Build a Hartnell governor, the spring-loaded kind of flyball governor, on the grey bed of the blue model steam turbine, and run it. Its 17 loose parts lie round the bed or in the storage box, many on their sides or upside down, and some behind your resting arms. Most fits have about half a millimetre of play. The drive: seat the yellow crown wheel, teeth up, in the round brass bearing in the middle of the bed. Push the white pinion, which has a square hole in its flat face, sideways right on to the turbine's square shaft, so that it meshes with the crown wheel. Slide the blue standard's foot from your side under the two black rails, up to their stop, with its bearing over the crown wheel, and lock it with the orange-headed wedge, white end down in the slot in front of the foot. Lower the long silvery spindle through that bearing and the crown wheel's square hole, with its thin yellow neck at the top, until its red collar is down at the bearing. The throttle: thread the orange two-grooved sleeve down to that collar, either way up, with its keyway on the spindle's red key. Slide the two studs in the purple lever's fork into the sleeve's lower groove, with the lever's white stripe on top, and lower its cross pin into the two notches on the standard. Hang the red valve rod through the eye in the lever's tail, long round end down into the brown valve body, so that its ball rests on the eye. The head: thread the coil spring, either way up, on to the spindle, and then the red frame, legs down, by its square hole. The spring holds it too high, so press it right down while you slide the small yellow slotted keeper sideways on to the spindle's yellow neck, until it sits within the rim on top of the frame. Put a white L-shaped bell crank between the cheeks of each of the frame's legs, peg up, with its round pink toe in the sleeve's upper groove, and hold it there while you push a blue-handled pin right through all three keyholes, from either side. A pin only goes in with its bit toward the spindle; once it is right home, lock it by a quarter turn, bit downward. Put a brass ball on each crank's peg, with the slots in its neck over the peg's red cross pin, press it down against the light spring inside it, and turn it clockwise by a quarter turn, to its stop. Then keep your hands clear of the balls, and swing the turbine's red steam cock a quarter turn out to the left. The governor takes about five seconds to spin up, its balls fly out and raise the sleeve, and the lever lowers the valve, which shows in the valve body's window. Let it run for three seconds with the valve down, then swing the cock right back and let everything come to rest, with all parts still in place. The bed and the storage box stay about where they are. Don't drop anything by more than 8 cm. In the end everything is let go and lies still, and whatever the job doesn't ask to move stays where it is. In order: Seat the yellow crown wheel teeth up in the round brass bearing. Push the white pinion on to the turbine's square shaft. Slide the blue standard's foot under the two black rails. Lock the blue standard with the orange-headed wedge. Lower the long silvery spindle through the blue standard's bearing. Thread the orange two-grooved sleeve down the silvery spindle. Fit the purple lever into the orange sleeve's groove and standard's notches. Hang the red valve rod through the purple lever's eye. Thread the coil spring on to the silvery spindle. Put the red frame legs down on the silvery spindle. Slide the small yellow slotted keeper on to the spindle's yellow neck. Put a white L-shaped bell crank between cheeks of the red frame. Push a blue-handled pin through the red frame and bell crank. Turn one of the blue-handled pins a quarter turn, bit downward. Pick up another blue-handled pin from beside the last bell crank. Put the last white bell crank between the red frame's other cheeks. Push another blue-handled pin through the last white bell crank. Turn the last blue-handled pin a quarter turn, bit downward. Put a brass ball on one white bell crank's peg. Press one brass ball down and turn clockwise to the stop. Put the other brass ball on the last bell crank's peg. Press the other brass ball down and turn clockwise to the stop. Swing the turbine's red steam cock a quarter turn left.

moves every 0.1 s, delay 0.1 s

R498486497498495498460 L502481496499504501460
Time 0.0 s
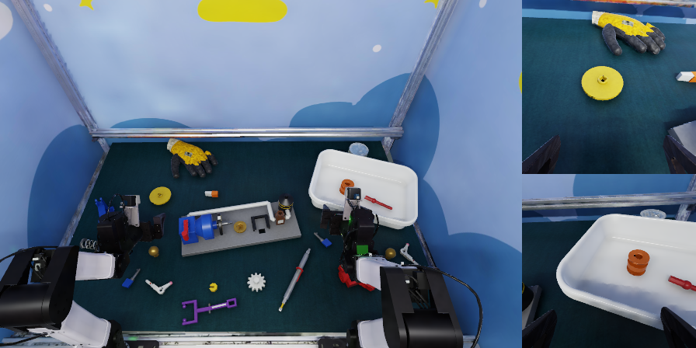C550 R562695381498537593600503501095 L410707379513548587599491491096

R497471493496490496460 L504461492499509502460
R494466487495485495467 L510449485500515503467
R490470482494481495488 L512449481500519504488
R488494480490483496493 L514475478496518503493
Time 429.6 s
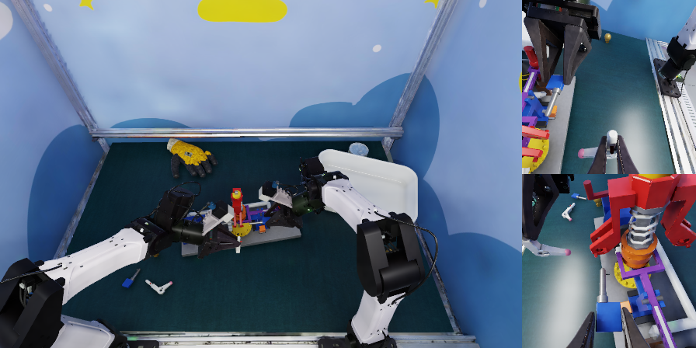C550 R504687363421561494500510599023 L486680342590544501511479403010

R494492499499498504490 L500487508512504490491
R495493499499498504490 L500488508512504490491
R496496498499498503490 L500488506511504491491
R498498497 L501488504510504492491
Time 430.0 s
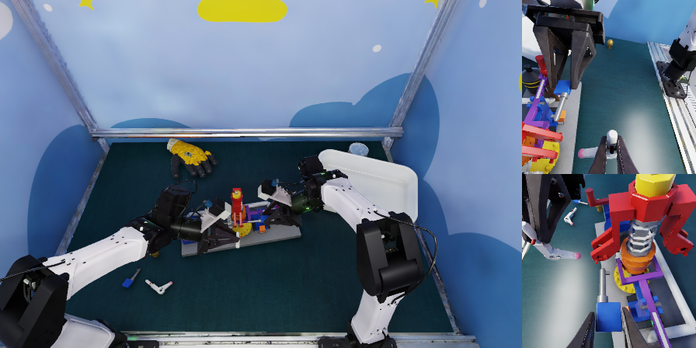C550 R503685363419559493498510599023 L485679345592540502510484402010

R500499498 L501488501509504493491
L502488499508504494491
L501489498507503494491
L501490498506503494491
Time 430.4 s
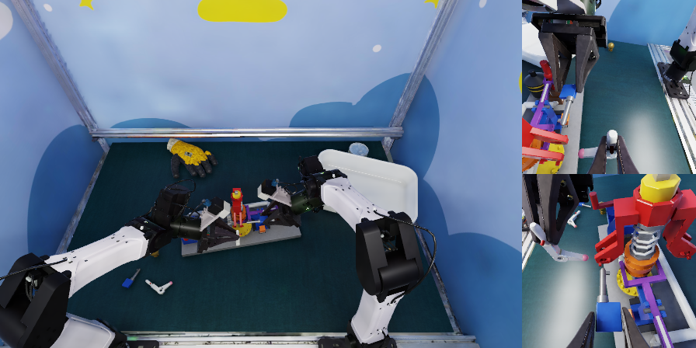C550 R502685363419557491497511599023 L485679346592539503509486401010

L501490498506503494491
L501490499506503495491
L501490500505502496491
L501492500504501497491
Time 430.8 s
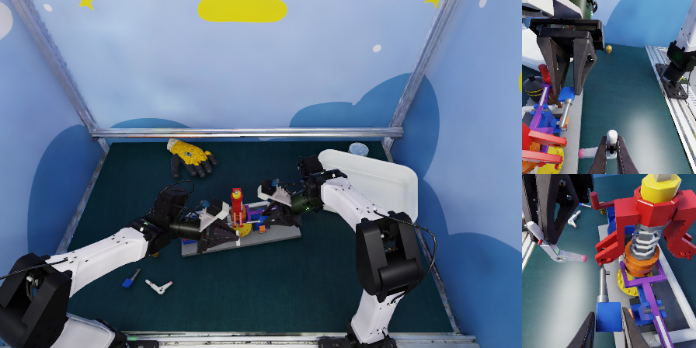C550 R502685363419557491497511599023 L486678346593536502506488401010

L500494500503500499491
L500496500
L500497500
hold
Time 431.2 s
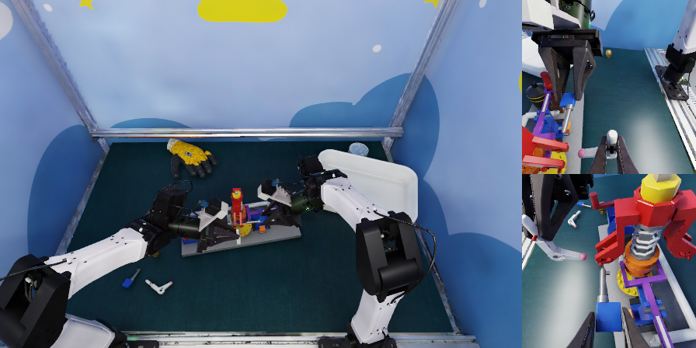C550 R502685363419557491497511599023 L486676346594534502505491401010

hold
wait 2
L499502503499499501506
L498503506
L498504509
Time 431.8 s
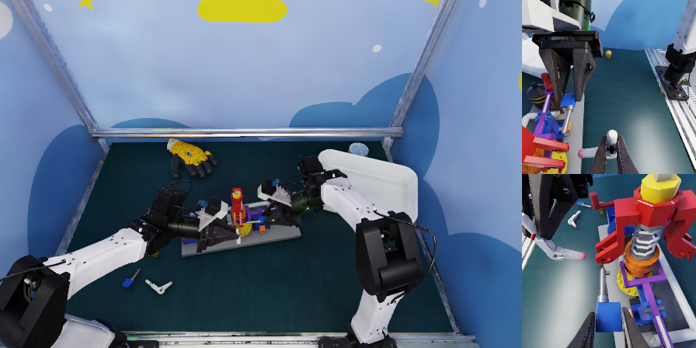C550 R502685363419557491497511599023 L486676346594534502505492400010

L498504509
L499504507
L501503505
L501502505
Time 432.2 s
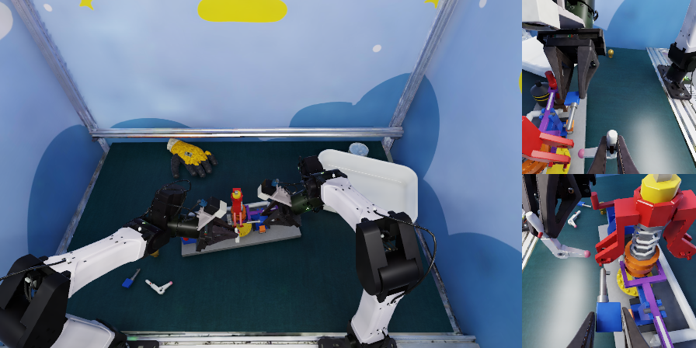C550 R502685363419557491497511599023 L485677347594534503506492400010

L501502505
L501502505
L501502503
hold
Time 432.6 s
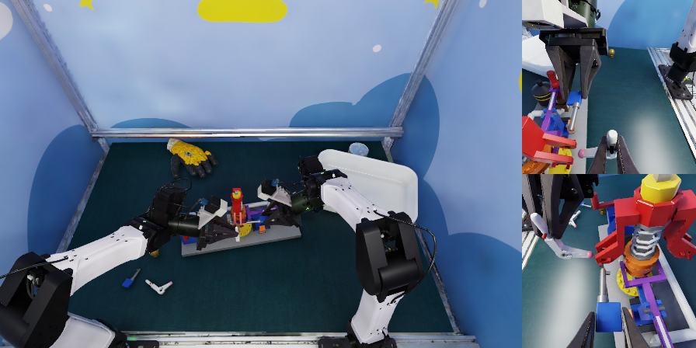C550 R502685363419557491497511599023 L485677348594534503506492401010

hold
hold
hold
hold
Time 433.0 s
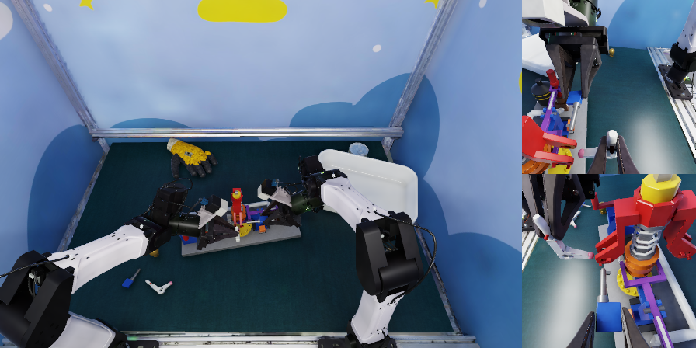C550 R502685363419557491497511599023 L485677348594534503506491401010

hold
L500500501
L500501501
L499501504
L499500506
L499500508
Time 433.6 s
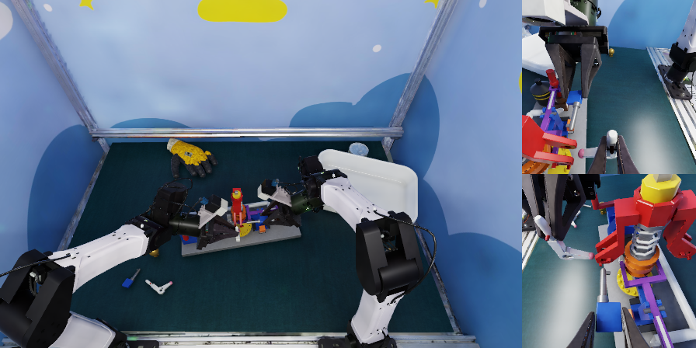C550 R502685363419557491497511599023 L485678348594534502506491401010

L500500507
L500500506
L500501506
L499501507
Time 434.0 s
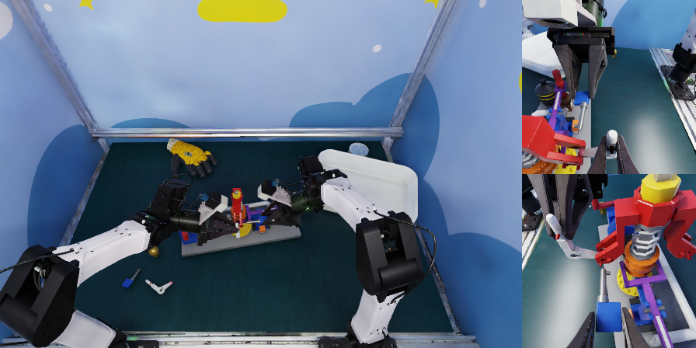C550 R502685363419557491497511599023 L485677351594534503506491401010

L499502508
L499502505
L500502505
L500503505
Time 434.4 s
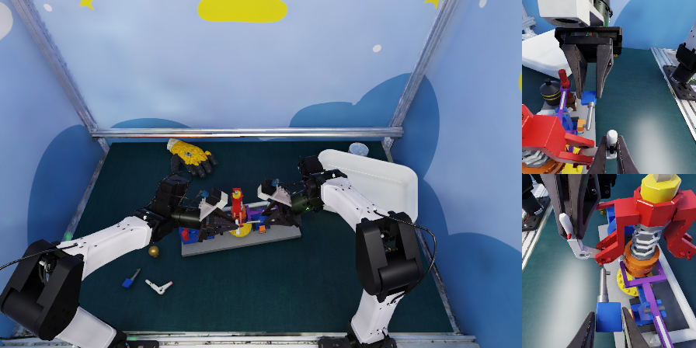C550 R502685363419557491497511599023 L485678354594534503506491401010

L500503507
L499504507
L499503507
L499502506
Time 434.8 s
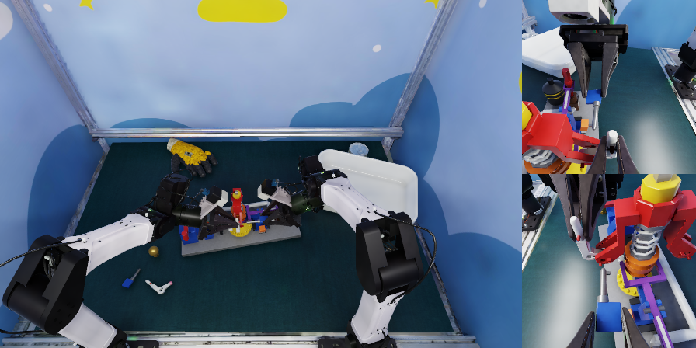C550 R502685363419557491497511599023 L485679356594534503506491401010

L500502506
L500502503
hold
hold
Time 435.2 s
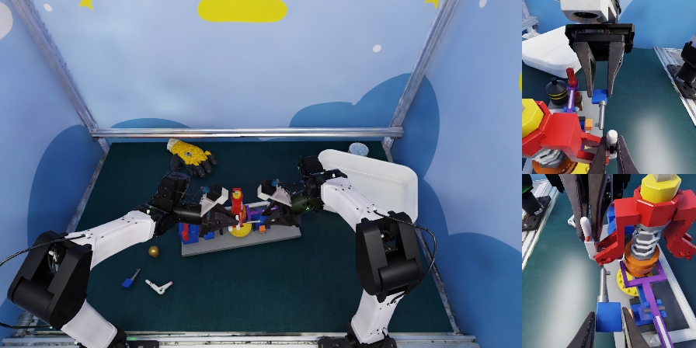C550 R502685363419557491497511599023 L485679358594534503506491401010

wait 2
L500500500
L500500501
L500500502
L500500503
L500500503
L500500503
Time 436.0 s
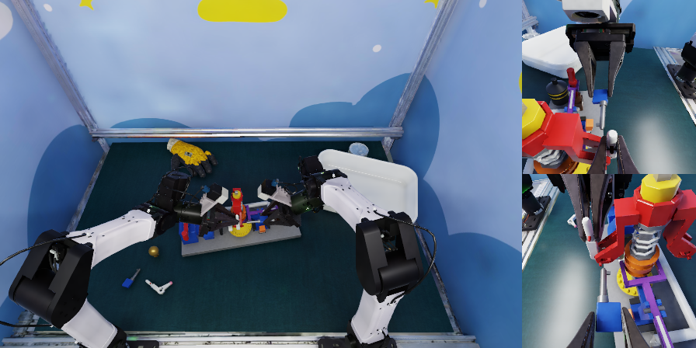C550 R502685363419558491497511599023 L485679358594534503506491401010

L500500503
L500500503
L500500503
L500500503
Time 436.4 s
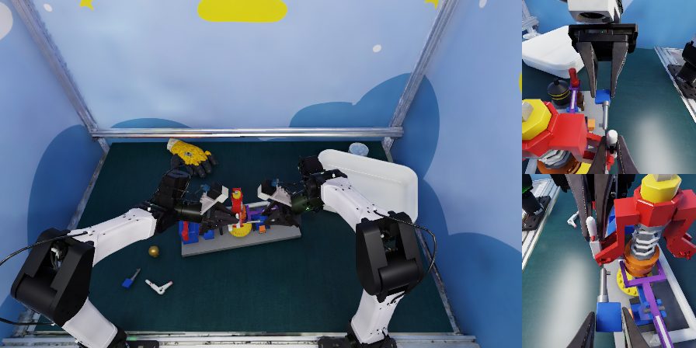C550 R502685363419558491497511599023 L485679359594534502506491401010

L500501502
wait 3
R499502501500500504490 L500501501501499500500
R498504501500499508490 L501501501501498500500
R495505499500498508490
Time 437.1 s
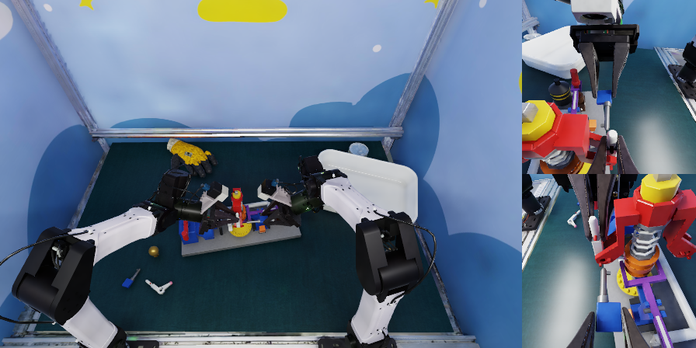C550 R502685363418557491497510599023 L485679360594534502506491401010

R493505496499498507490
R493502496499498505490
R493500496499498504490
R494500496498499504490
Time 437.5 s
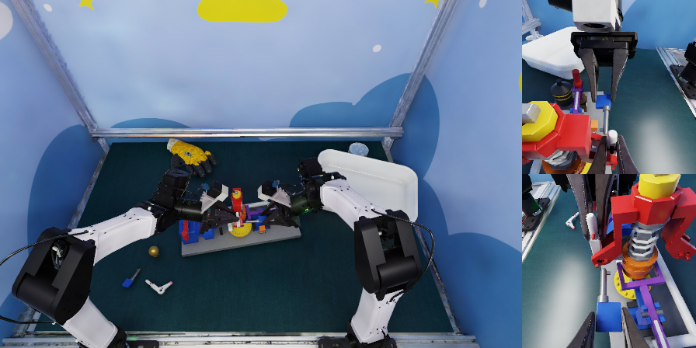C550 R501686364417555492496509600023 L485679360594534504507492401010

R494500495498499504490
R494500494497499503490
R495500493497499503490
R495501492497499503490
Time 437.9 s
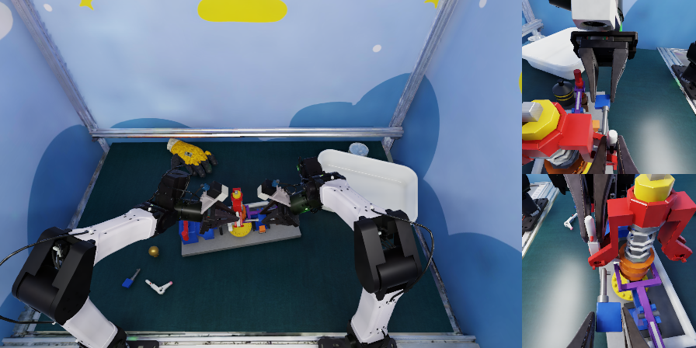C550 R501686364416554493496508600023 L485679361594533505507493401010

R496501493497499503490
R496500492497498503490
R496499494498498503490
R497498496
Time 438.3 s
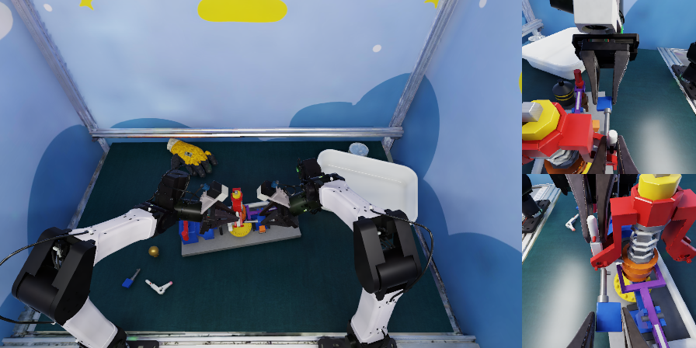C550 R500687364416553491496509599023 L485679361594533505508493401010

R499500497
hold
hold
hold
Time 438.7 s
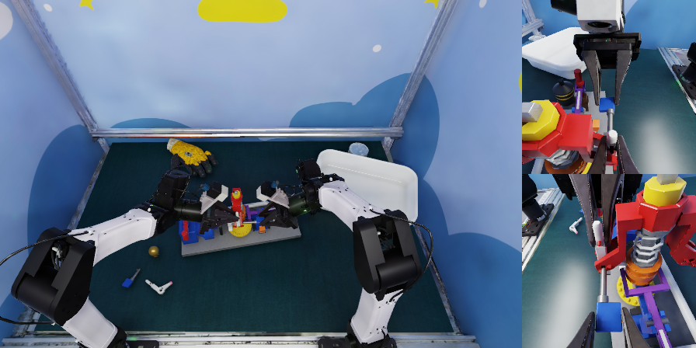C550 R500686363415552490495510599023 L484679361594534505508493401010

hold
R500501500 L500500498
R499502500 L500500497
L500500498
L501500498
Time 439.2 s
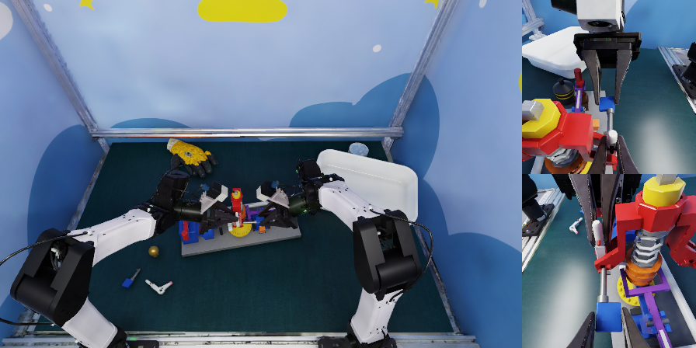C550 R500686363415552490495510599023 L484679360594534505508493401010

L501500498
hold
hold
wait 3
R499500499 L501500498
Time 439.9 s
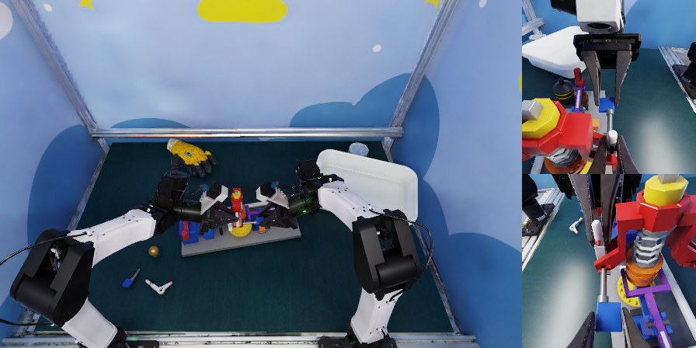C550 R499686363415551490494510599023 L484679360594534505508493401010

R498500499500501499490 L500500498
R498500499501501499490
R499499500503502499490
R499498501504501499490
R499497500506501499490
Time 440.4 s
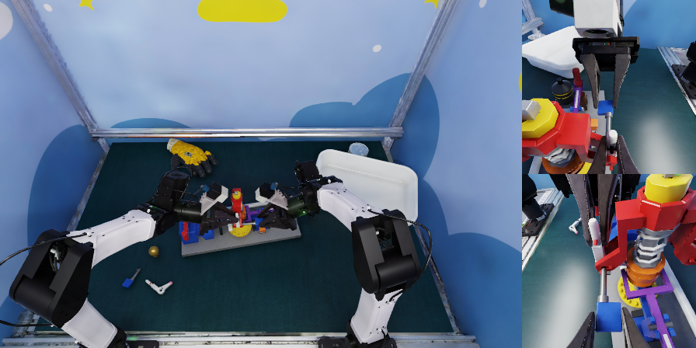C550 R499688362415551490495510599023 L484679360594534505508492401010

R498495500507501499490
R498495499509501499490
R498494500508501498490
R497494500508500498490
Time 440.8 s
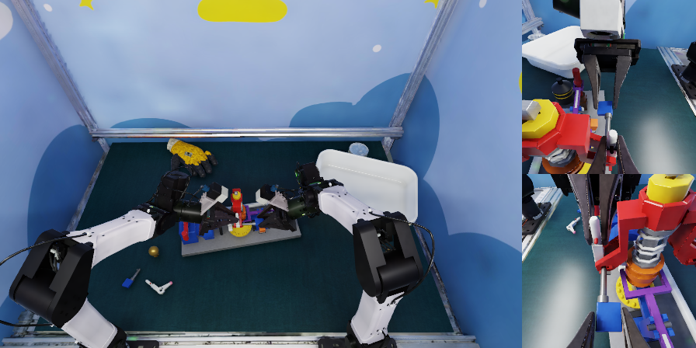C550 R499688362414551493495506600023 L484679360594534505508492401010

R497494500506500498490
R497495500505500498490
R496495499504500498490
R496495499504500498490
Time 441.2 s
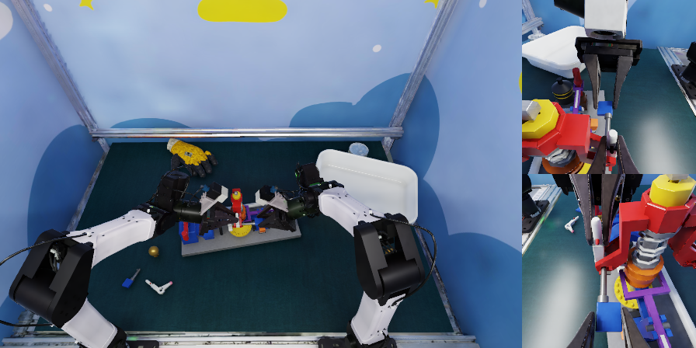C550 R499688362414551494495504600023 L484679360594534505508492401010

R496495499504500499490
R497495499504500499490
R497495499504500499490
R497495499504500498490
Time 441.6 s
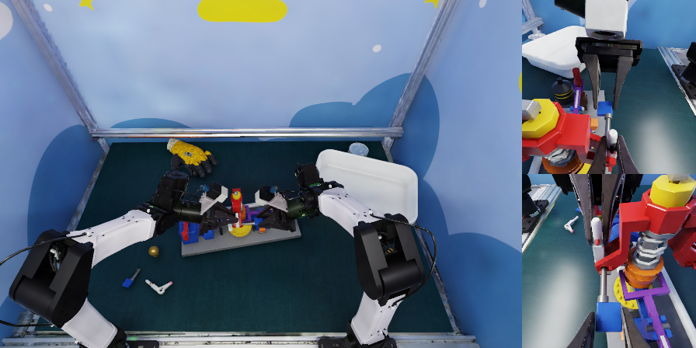C550 R498688362414551494495504600023 L484679360594534505508492401010

R497495499504500498490
R498495500503500498490
R499496500
R499497500
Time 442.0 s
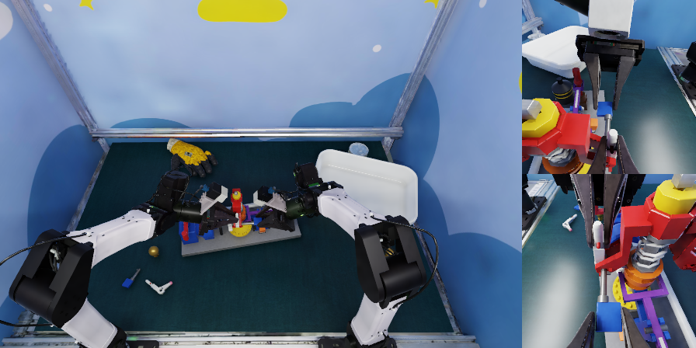C550 R498687362415553496496501600023 L484679360594534505508492401010

R499497500
R499497500
R499497500
R499497500
R499497500
R499497500
R500497500
R499497500
R499497500
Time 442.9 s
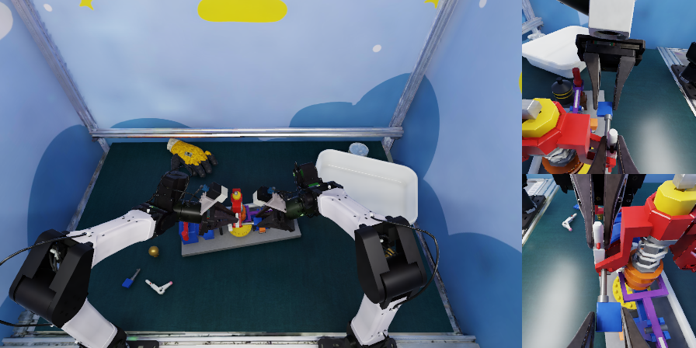C550 R498687362416553496496501600023 L484679360594534505508492401010

R500498500
R500498500
hold
R499498500
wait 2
R500498500
hold
R501498501499500501490
R502498501
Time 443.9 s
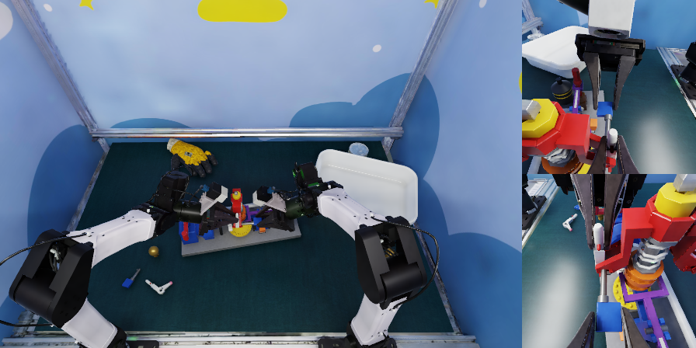C550 R498687362415553496495501600023 L484679359594534505508492401010

R504500502496501500490
R504500502495501500490
R504501502496501501490
R503502503496501501490
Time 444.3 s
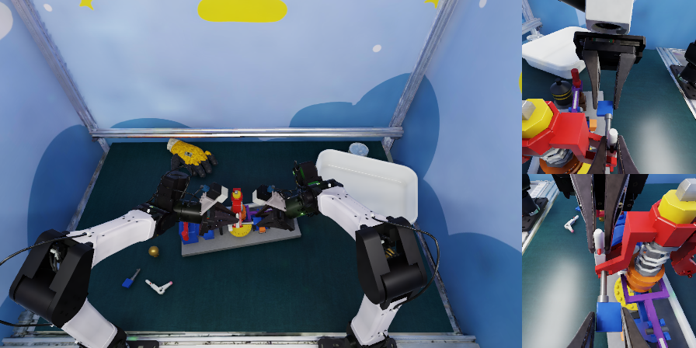C550 R498685362416554495495502600023 L484679359594534504507492401010

R503503503497501501490
R503503503497501501490
R503503503
R503503503
R502503502
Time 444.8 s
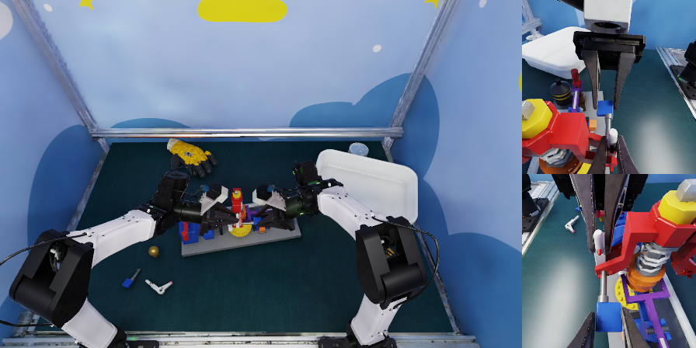C550 R498685362416553494495503600023 L484679359594534504507492401010

R501503502
R501503501
R501502501
R501502501
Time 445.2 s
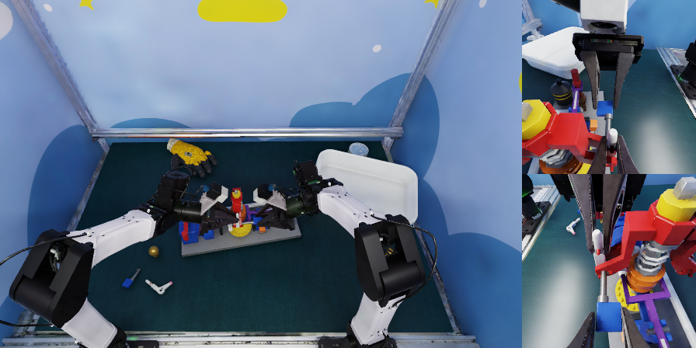C550 R498685362415552493495505600023 L484679359594534505508492401010

R501502501
R501502501
R501502501
R501502500
R501502500
R501502500
R501502500
R501502500
R501502500
R501502500
R501502500
R501502500
R501502500
R501502500
R500502500
R499502499499500499490
R499502499
R498502499498500499490
R498502499
R498502499
R497502499
R497502500
R497502500
R496502500
R496502500
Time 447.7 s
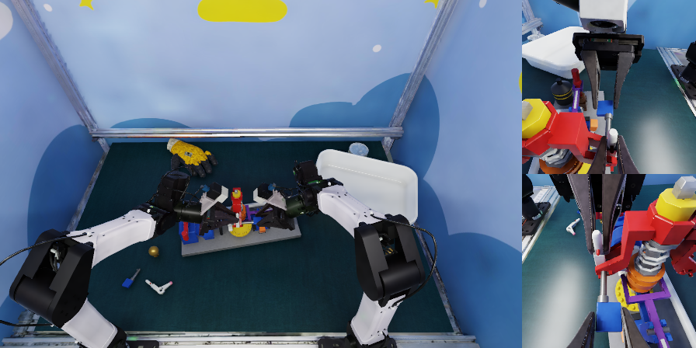C550 R498686362415552493495505600023 L484679360594534505508492401010

R495502500
R494501500
R494502500
R493501500
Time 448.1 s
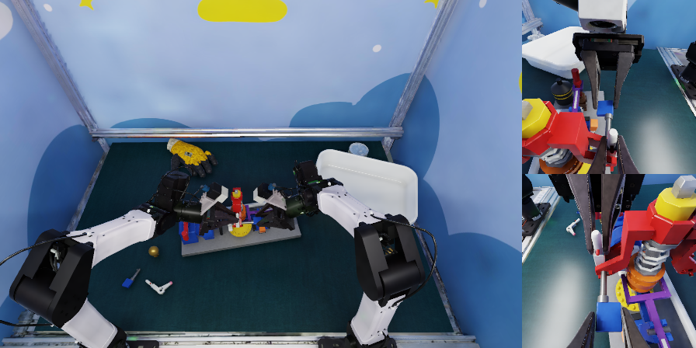C550 R497686362415552493496506600023 L484679360594534505508492401010

R492502500
R492502500
R492501500
R500500500500500500490
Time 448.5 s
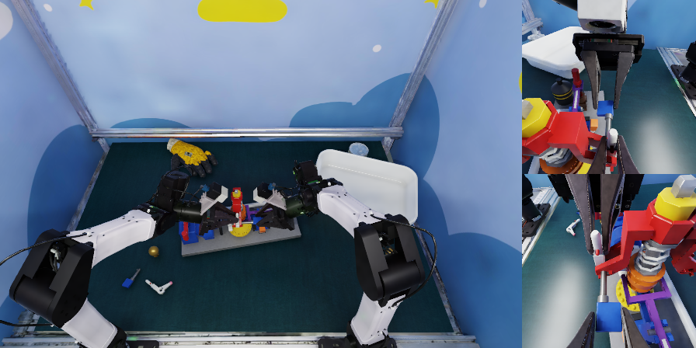C550 R497686362415552493496507600023 L484679360594534505508492401010

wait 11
R501500500
R502501501
R502502501
R502502500
R502502500
R502502500
R502502500
R502502500
R502502500
R501502500
R501502499
R501502499
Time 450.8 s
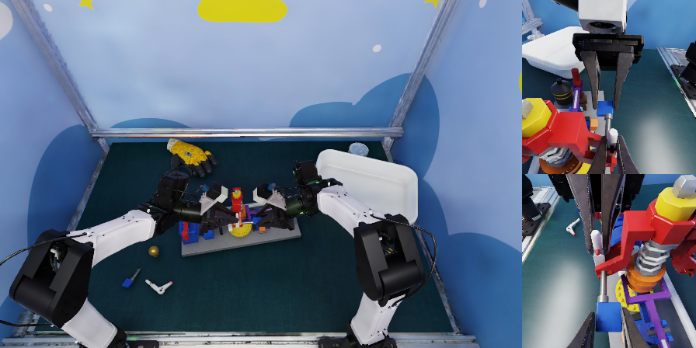C550 R497686362415552493495506600023 L484679360594534505508492401010

R500502499
R500502499
R500502499
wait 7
R501501499497501499490
R502501499494501499490
R501501499498501499490
R500500499502500499490
R501500500501501499490
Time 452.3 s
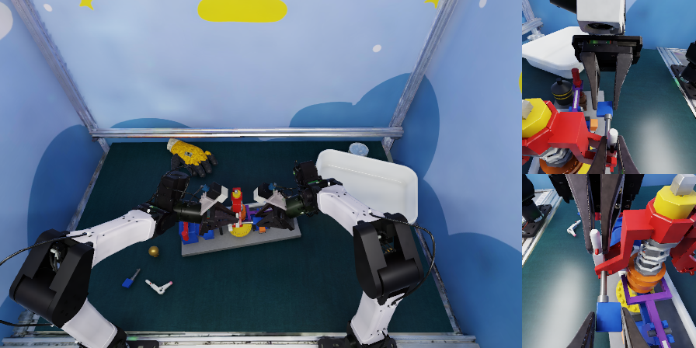C550 R497686362414551492495507600023 L484679360594534505508492401010

R502500501499501498490
R502500500
R502499500
R502499500
R502499500
R502499500
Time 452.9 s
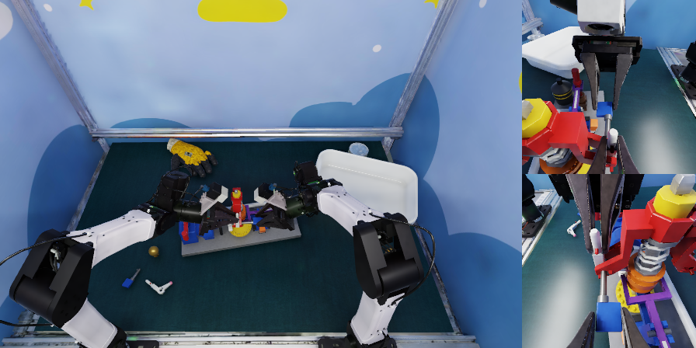C550 R497686362414550492495507600023 L484679360594534505508492401010

R502499501
R502500501
hold
hold
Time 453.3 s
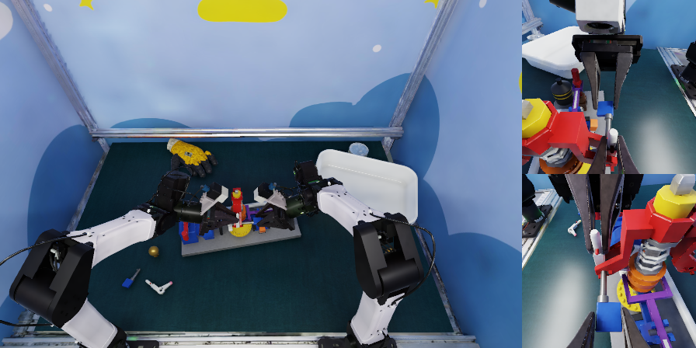C550 R498686362414551492495508600023 L484679359594534505508492401010

hold
hold
R500501501
R499501500
R499502499
R499502500
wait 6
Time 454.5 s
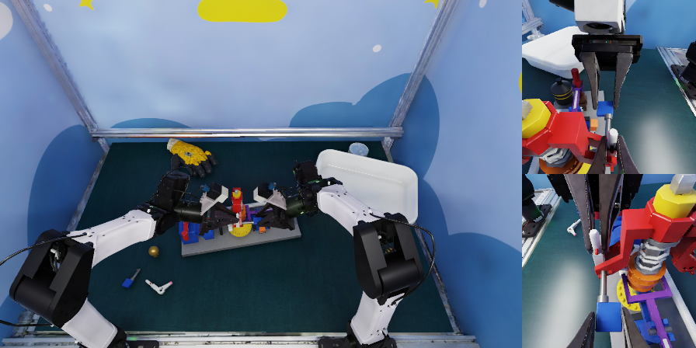C550 R498686362415552492496508600023 L484679360594534505508492401010

hold
hold
hold
hold
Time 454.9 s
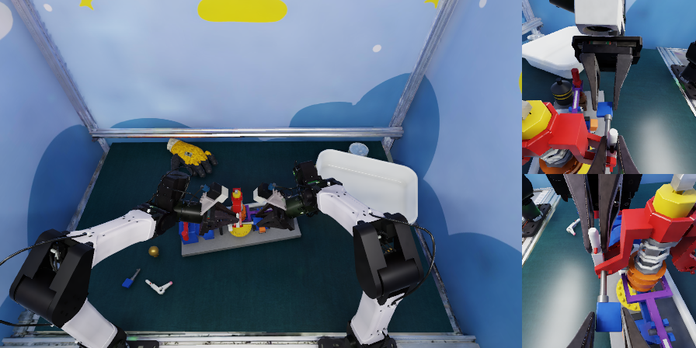C550 R497686362415552493496508600023 L484679360594534505508492401010

hold
R500499499502500500490
R500499499504500501490
R500498499506500501490
R500498499507500500490
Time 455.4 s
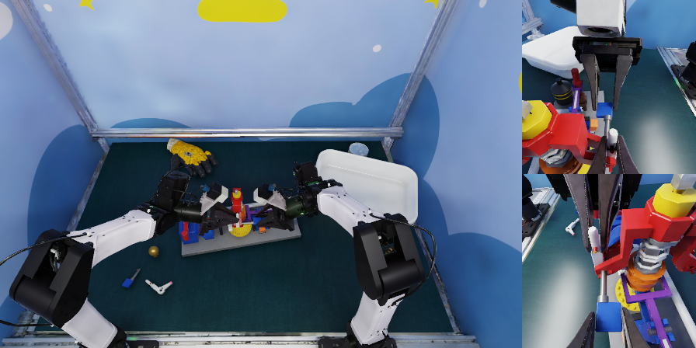C550 R497687362414551494496506600023 L484679359594534505508492401010

R500497499506499500490
R500496499504499500490
R500496499503499500490
R500496499
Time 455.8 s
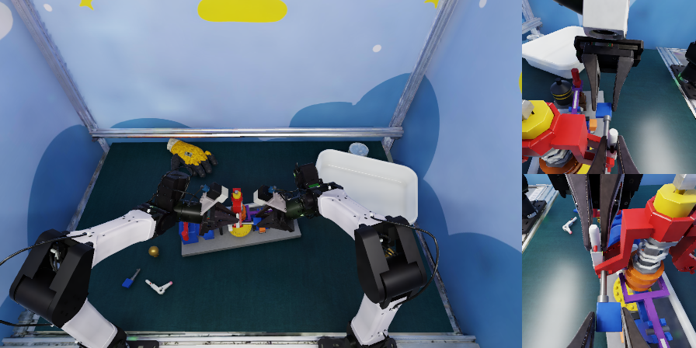C550 R497687362414552496497503600023 L484679359594534505508492401010

R500496499
R500496499
R500497499
R500497499
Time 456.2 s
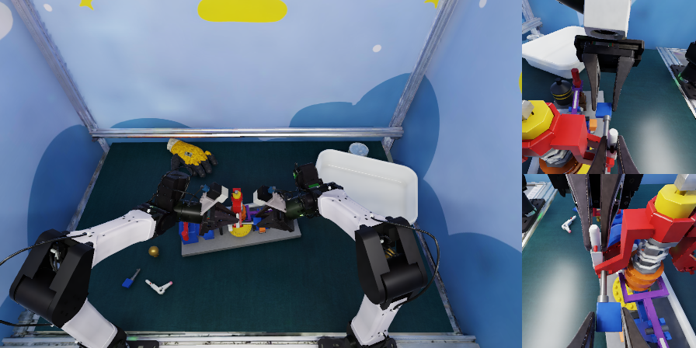C550 R497687362415552497497502600023 L484679359594534505508492401010

R500497499
R500498499
R500498499
R500498499
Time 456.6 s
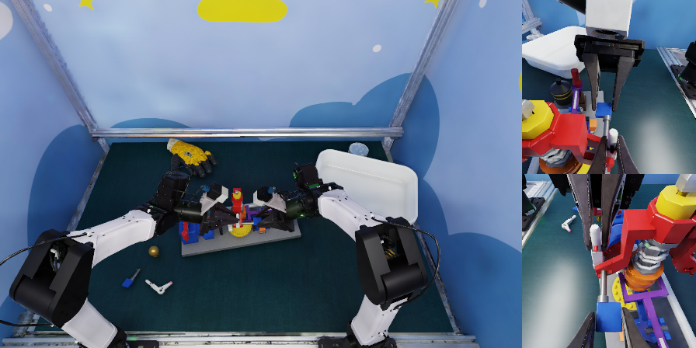C550 R498687362415553497497501600023 L485679359594534504508492401010

R500498500
R500498500
R499498500
R499498500
R500498500
R499498500
R499498500
R499498500
R499498500
R499498500
R500498500
R500498500
hold
R499497500 L500500501
R499496500502500501490 L500500503
R499497500 L500500502
R500497500
hold
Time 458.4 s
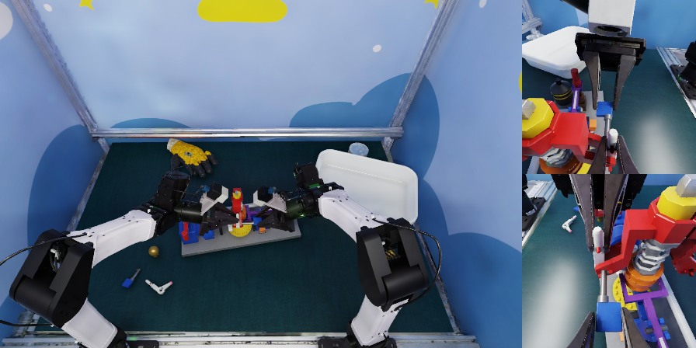C550 R498686362415553497496500600023 L485679359594534504508492401010

hold
hold
hold
hold
hold
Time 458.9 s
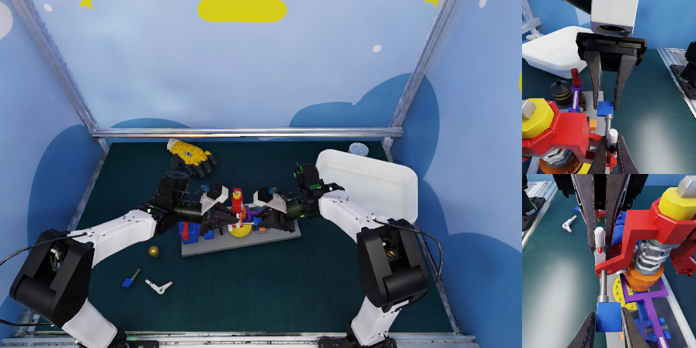C550 R498686362415552497497500600023 L485679359594534504507492401010

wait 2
R499500501
R498500501
R498500501
R498500501499499500490
R497500501
R496499501
R496499501498499500490
R495499501
R495499501497499500490
